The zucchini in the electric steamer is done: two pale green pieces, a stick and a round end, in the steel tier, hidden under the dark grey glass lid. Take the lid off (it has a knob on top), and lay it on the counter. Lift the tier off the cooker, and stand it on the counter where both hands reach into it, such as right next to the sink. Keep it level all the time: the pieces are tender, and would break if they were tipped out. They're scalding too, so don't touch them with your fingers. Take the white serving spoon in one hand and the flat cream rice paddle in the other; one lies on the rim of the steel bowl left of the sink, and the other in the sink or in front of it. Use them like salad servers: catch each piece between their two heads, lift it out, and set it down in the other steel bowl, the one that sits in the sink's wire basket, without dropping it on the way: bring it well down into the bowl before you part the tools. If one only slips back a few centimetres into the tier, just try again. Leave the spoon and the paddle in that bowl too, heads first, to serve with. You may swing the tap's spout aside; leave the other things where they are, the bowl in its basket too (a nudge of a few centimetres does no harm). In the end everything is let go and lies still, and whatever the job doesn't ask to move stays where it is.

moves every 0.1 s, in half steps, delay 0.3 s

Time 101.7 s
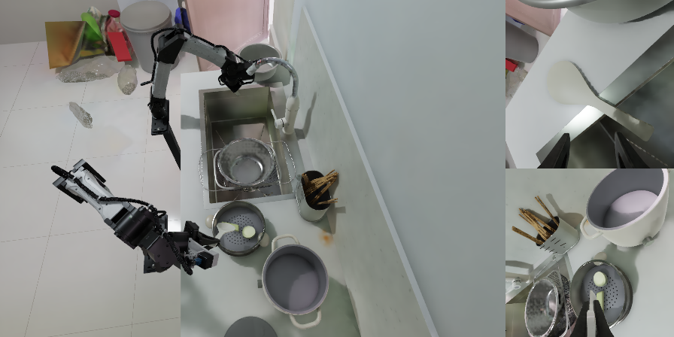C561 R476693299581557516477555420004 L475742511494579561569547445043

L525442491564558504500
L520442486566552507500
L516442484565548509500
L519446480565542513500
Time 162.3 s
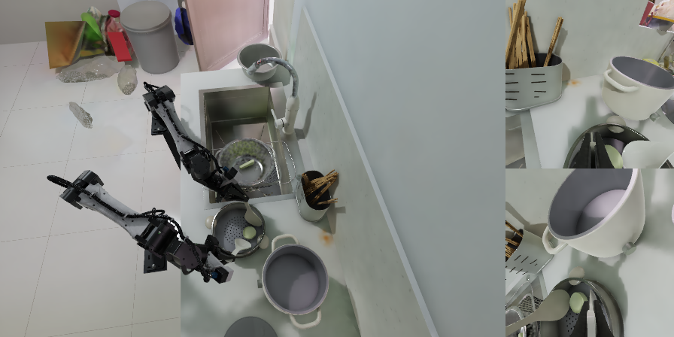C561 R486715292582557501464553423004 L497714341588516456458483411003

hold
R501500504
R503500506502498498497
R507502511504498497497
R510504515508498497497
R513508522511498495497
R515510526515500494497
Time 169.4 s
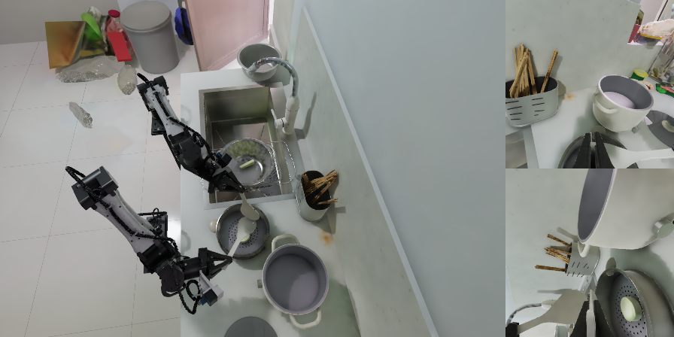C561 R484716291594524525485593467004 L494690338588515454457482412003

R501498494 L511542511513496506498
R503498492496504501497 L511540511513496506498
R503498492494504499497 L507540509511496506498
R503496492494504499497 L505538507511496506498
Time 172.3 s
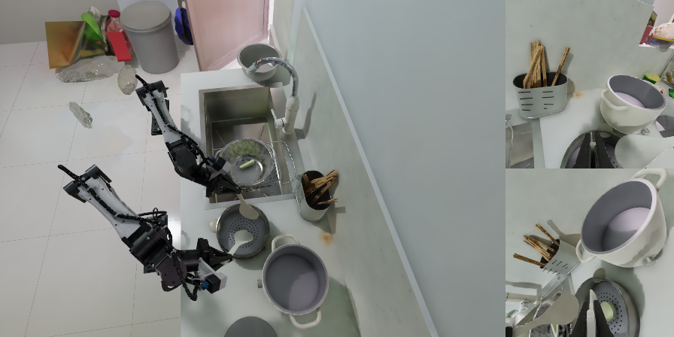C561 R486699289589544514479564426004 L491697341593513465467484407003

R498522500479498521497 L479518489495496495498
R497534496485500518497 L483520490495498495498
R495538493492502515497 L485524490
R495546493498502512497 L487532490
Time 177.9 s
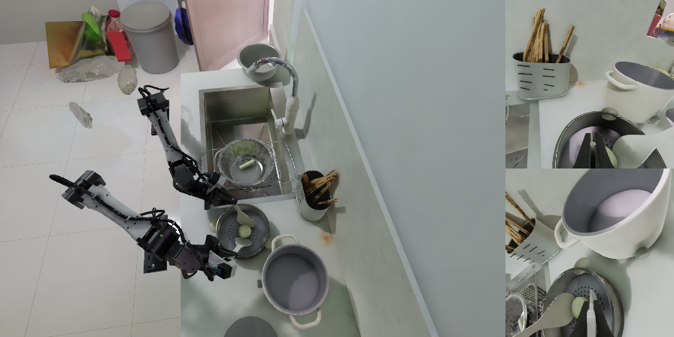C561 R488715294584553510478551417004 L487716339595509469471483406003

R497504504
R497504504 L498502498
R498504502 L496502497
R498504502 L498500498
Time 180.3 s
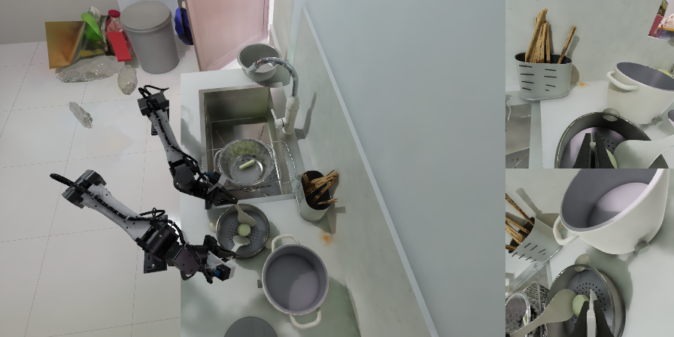C561 R486715294583555512476555420004 L487716340595508470472483406003

R503512490511498491497
R505508478508502489497
R506506473504504486497 L501500504504496499498
R508504471502504486497 L501500506504496499498
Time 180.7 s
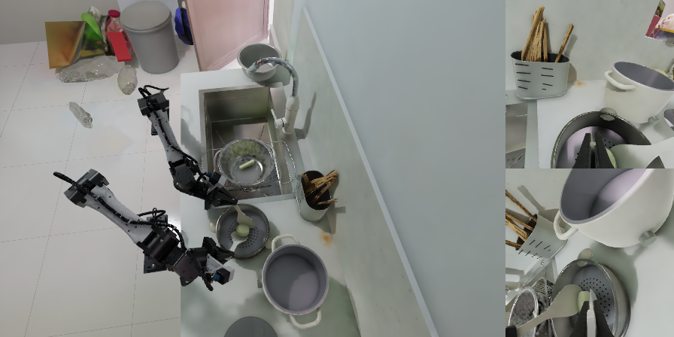C561 R485718295582554520477562425004 L487716339594509468470481407003

R508502471500504486497 L501500506504496499498
R510500471498504486497 L501500504
R512500471498504484497 L501500504
R512498471496504485497
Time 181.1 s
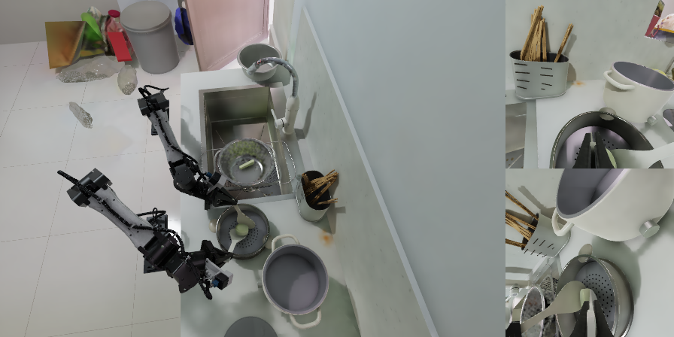C561 R484721295582552524477569431004 L487716339594509468470481407003

R512494473494504485497
R513492476490504487497
R513490476490504487497
R513488476488504486497
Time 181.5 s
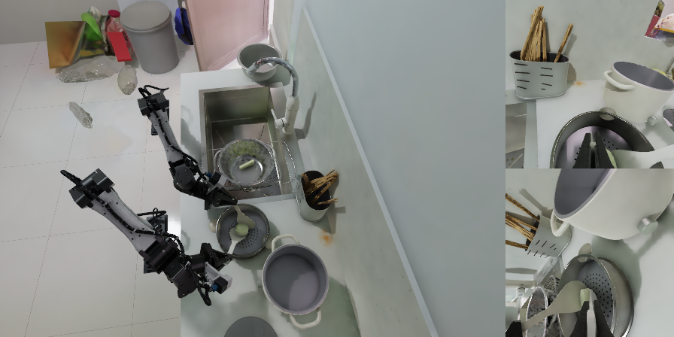C561 R484722294583549527478572435004 L487716339594509468470481407003

R513488476488504486497
R513488476487506488497
R513486476487504488497
R513486478487504490497
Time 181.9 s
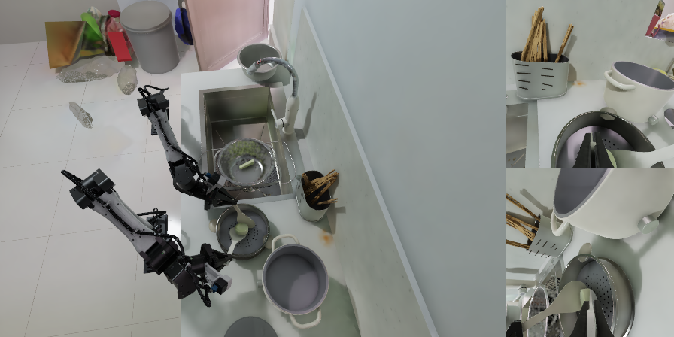C561 R484723294583548528479573436004 L487716339594509468470482406003

R511486479487504492497
R510488485489502492497
R505490491491502495497
R503494494494502497497
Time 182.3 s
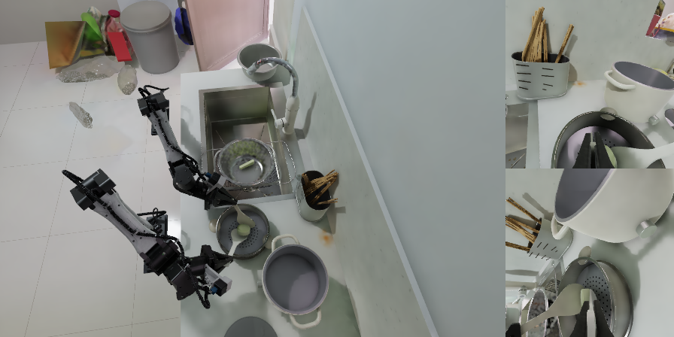C561 R484723293585547526480573435004 L487716339595509469470482406003

R500496498
hold
hold
hold
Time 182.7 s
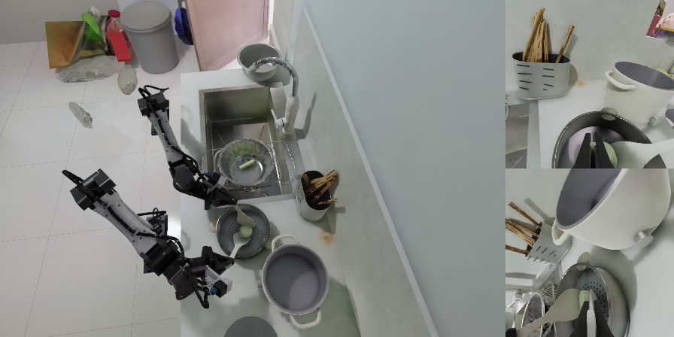C561 R485722291586546523480571432004 L487716339595509469471482406003

R500498502
R502500502500500498497
R506504503504498499497
R508506503506498499497
R509510505510500497497
R509514507514500498497
R509518509516500498497
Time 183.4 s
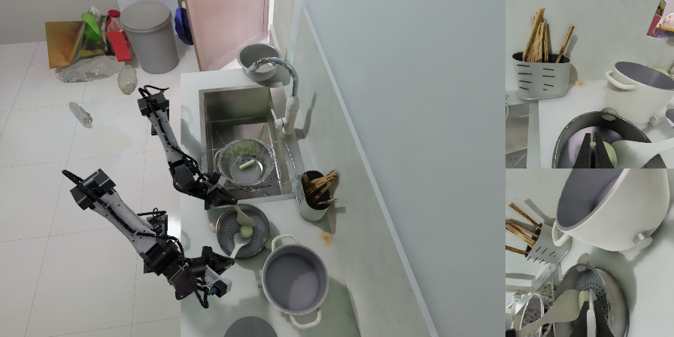C561 R486721291586545522481571432004 L487716339595509469471482406003

R509518511518498498497
R508520513518496498497
R506520517518496498497
R504518519518496500497
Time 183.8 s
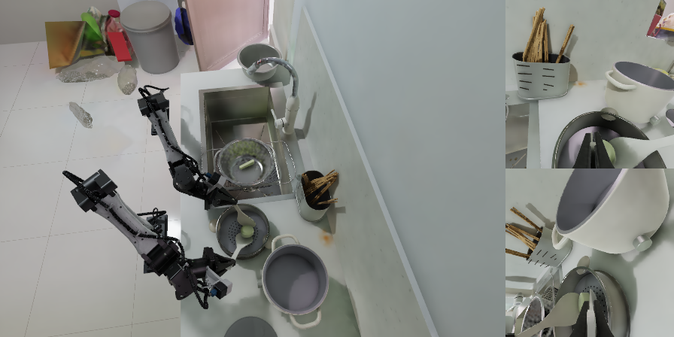C561 R487722290588543522481572434004 L487716339595509469471482406003

R502518518518496500497
R502516518516494502497
R502514518516494502497
R500512518514494502497 L500498500
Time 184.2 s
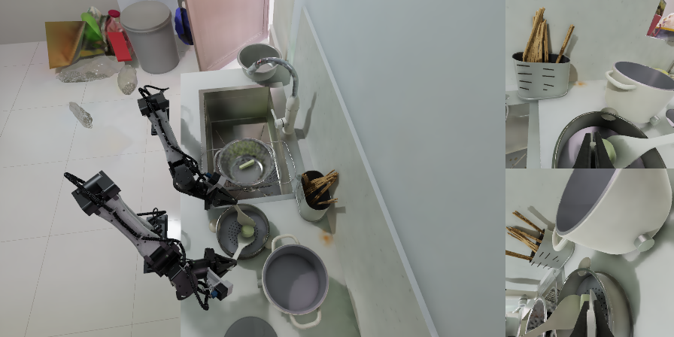C561 R487724290589540523482575437004 L487716339595509469471482406003

R500512518512494502497
R500512518512494504497 L500492500
R500510518512494504497 L500488500
R500510516512494504497 L500482500
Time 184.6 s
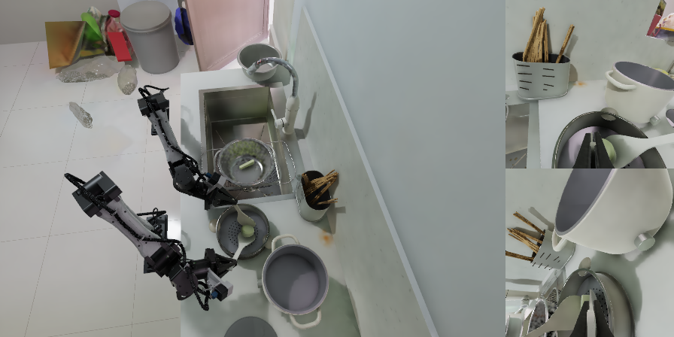C561 R488724290589539523482577438004 L487716339595509469471482406003

R498508514508494503497 L500476500
R498504512506496501497 L500472500
R499500510 L498468500
R501498510 L498468502
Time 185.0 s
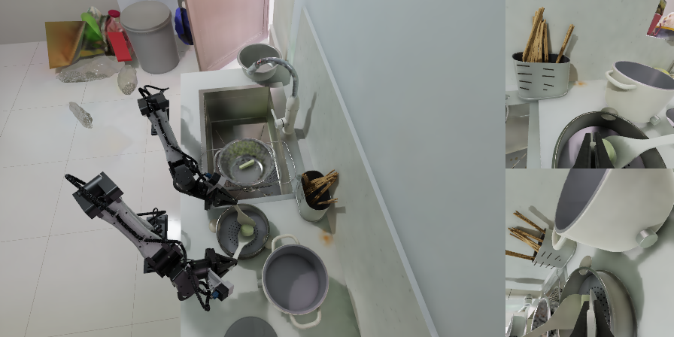C561 R488725291588539526483578440004 L487716339595509469471483406003

R503496508 L498466502
R503494508 L498464502
R503494508 L498464500
R501492506 L498462500
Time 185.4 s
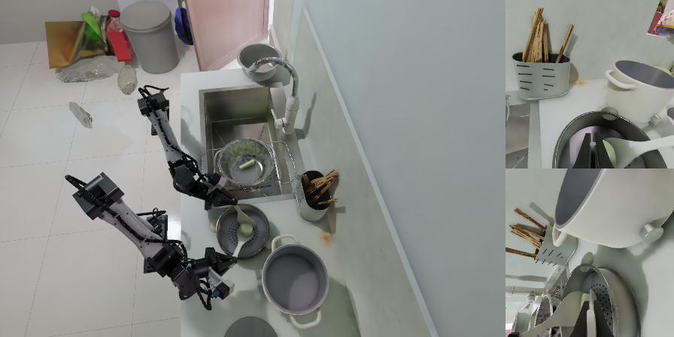C561 R488726293588539528483580442004 L487715339595510470471484406003

R499492504 L496462499494502499498
R499492504 L496462497494504497498
R500492502 L496462497494504497498
R500492502 L496462499492504497498
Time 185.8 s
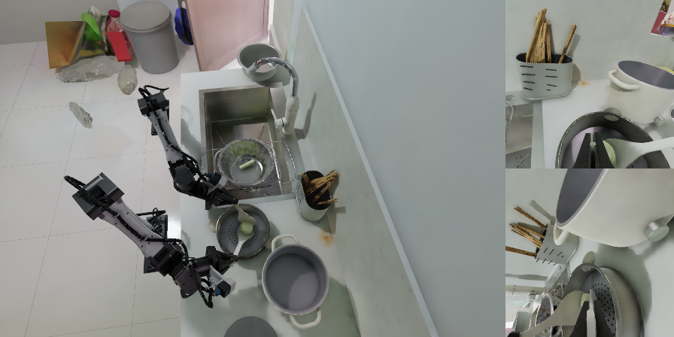C561 R488726294588539529484580442004 L488715339595510471473485405003

R500492502 L496464497492504497498
R500492500 L496464497494504497498
R500494500 L496464497492504497498
R500494498 L496466497492504497498
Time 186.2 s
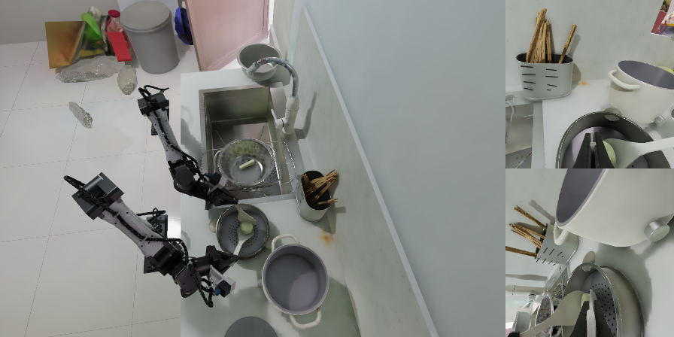C561 R488726294588539528483580442004 L488715339595511471473485405003

R499496496 L496468497490504497498
R499498496 L497472496490502497498
L497480496492502497498
R501502496 L498490498494500499498
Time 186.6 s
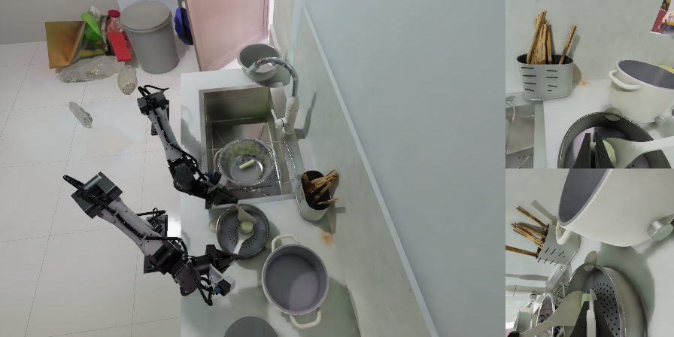C561 R488725295588538528484580442004 L488714340595511471473486405003

hold
hold
hold
hold
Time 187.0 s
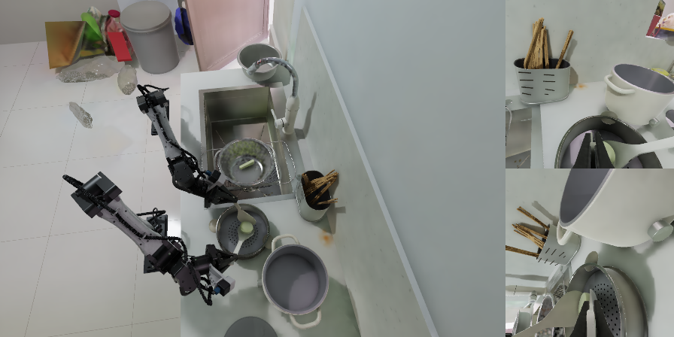C561 R488725295588538528484580442004 L488711339595510469471485406003

hold
hold
hold
hold
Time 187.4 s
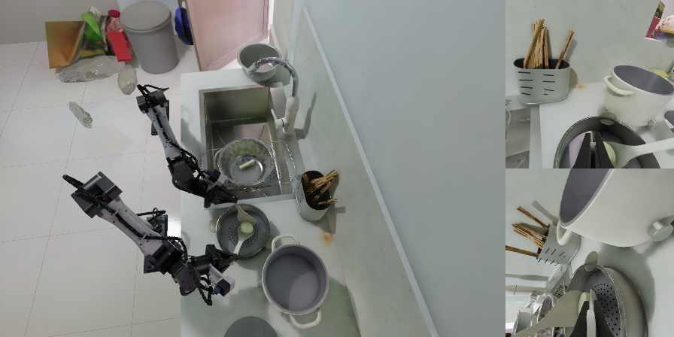C561 R488725295588538528484580442004 L488711339595510469471483406003

R500496498 L500498502
R498492498502500500497 L500496500
R496480497504500499497 L500488500
R497468496506500497497 L500478500
R497458492509500493497 L500466500498500500498
R500448488511498489497 L500456500
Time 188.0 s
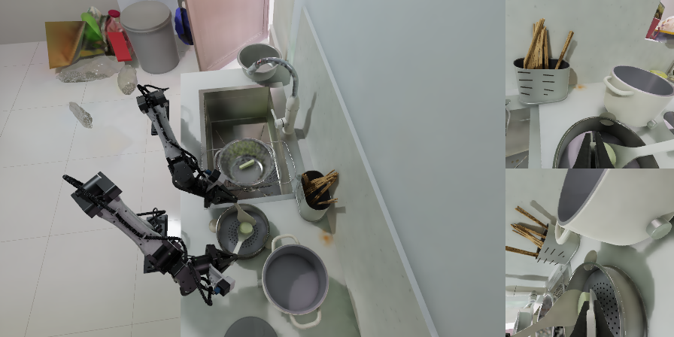C561 R488725295587539528483580443004 L488711339595509469471483406003

R502446486514496488497 L500446500
R502444488516496488497 L500444500
R502448488516494488497 L500446500502500502498
R499452490518494488497 L502454500
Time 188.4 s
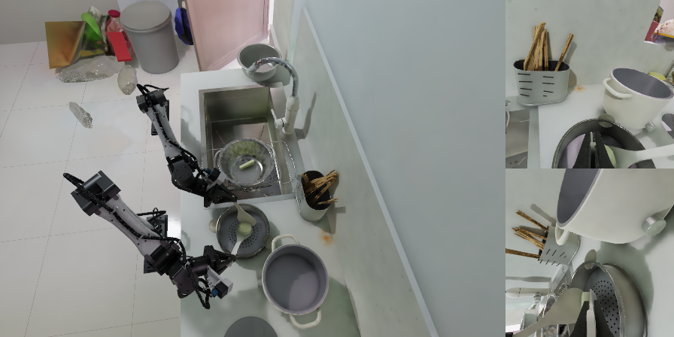C561 R486724294588539528481582447004 L488708339595508469471481406003

R501460494513494490497 L500472500505500505498
R503466496515494490497 L500476502505498505498
R503470496515494492497 L500480502508498503498
R503470492513494492497 L500480502508500503498
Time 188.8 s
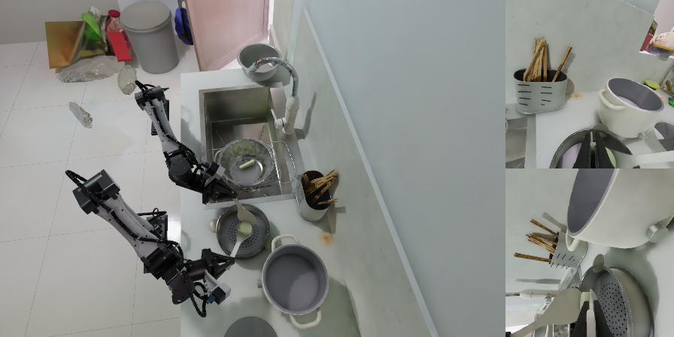C561 R486719291589534530483586452004 L488700339595506469471478407003

R505468493510494489497 L500478502506500503498
R505470493510494489497 L500476502506500503498
R505474493509494491497 L502472502
R505478491508494489497 L500474502
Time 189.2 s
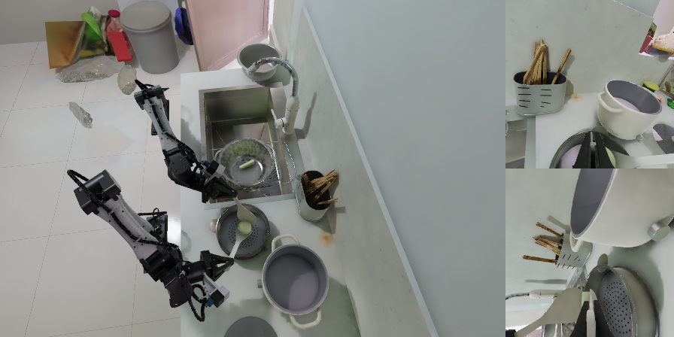C561 R485718290589531532484589457004 L488698338595507469471478407003

R508480489504494488497 L499478504
R507478491502494488497 L499484504
R507476493498494488497 L499490504
R507474495498494488497 L500492502
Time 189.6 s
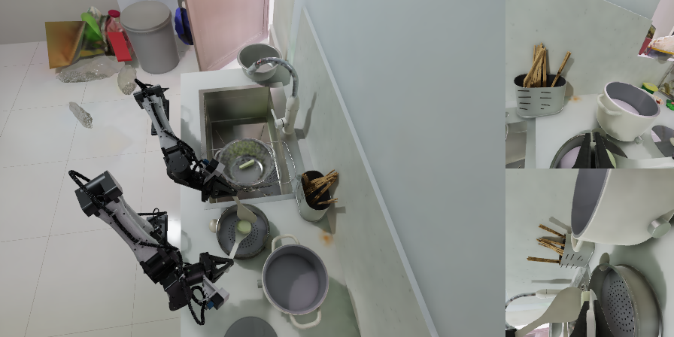C561 R485719290589530534484591463004 L488695338595507469471478407003

R507474495497496490497 L500492502
R507476495497496490497 L502492502
R507476495497496490497 L500492502
R507478495497496492497 L499496504
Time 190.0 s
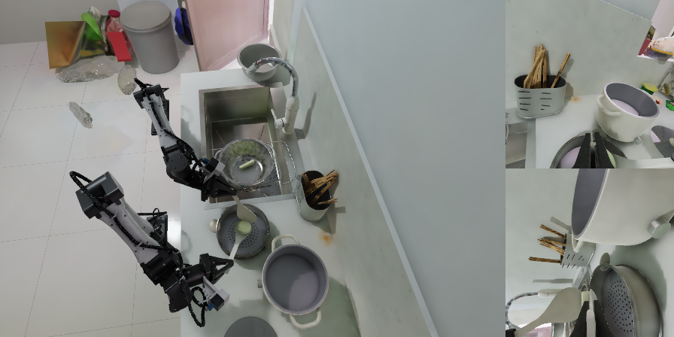C561 R485719289589529534484592463004 L488694338595507469471478407003

R505482495497498494497
R503488496
L502504500
L502506500
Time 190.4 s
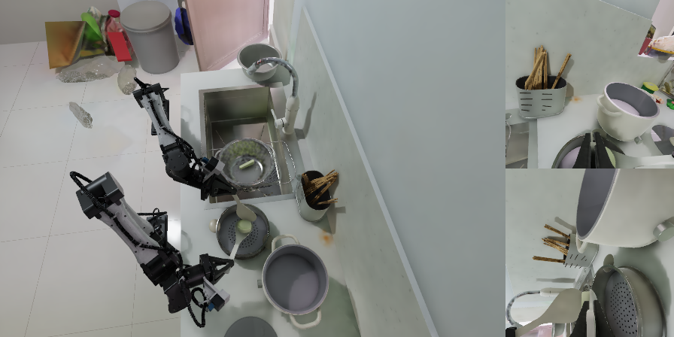C561 R486717289590526536488592463004 L488693339595508469471479407003

hold
hold
hold
hold
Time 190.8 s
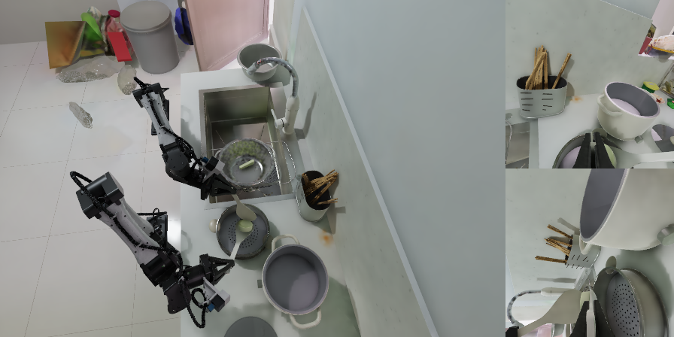C561 R486715289590525536489592462004 L488693339595509469471480406003

hold
R498502498
R499502496
R497502492
R497502490
R497500492
R497502496
R496502501
R496500503
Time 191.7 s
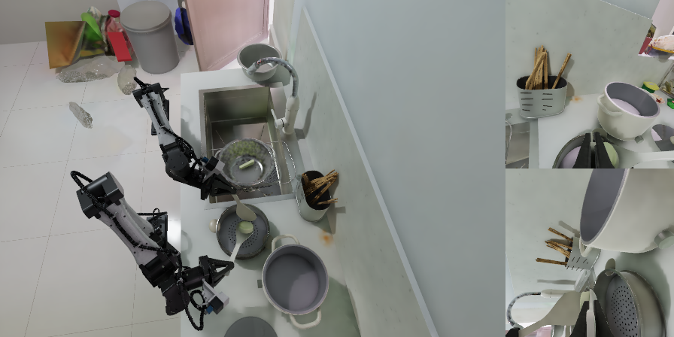C561 R486715287591525534489592462004 L488693339595509469471480406003

R497502506504496503497
R497502506
R497504508
R499504510
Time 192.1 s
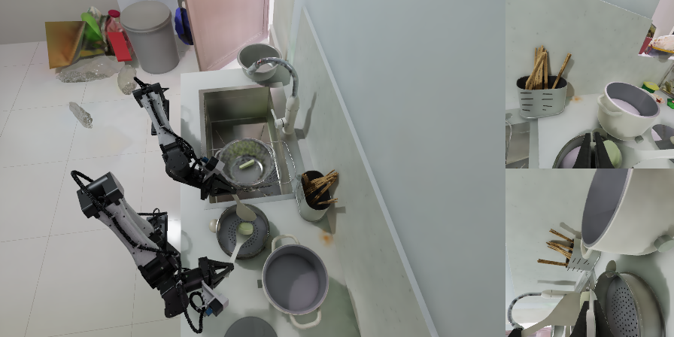C561 R486713286591524534490592462004 L488693339595509469471480406003

R500504514
R500504518
R500504518
R500504518
R500506518
R500506516
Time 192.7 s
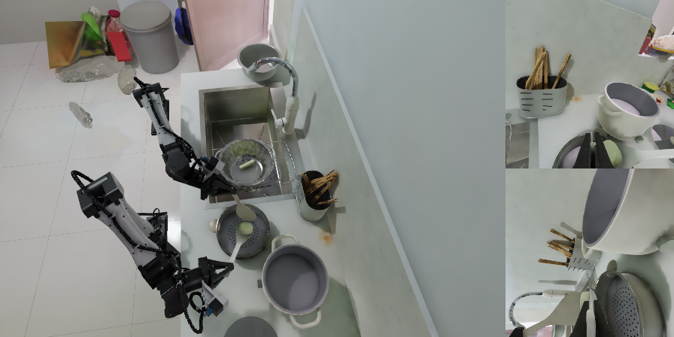C561 R486713286591524534490592462004 L488693339595509469471480406003

R500508516 L500504498
R500508516 L500504498
R500508516
R498510514 L500504500
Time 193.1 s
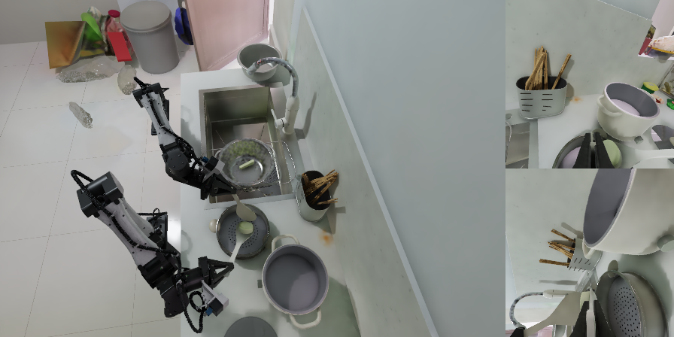C561 R486713286591524534490592462004 L488692339595509469471480406003

R496510512 L500504498
R497510508
R498504502 L498504498
L500504498
